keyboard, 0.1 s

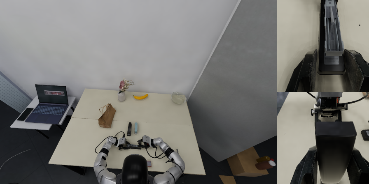R 25 970 336, -91 42 6, 6 0 100, 28. L -55 1048 342, 86 50 -7, -7 -1 -100, 31. Camera 1057, 2 74 68, 100 -2 0

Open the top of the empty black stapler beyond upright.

R> d8 f4 s1 j1 x6 L> x31
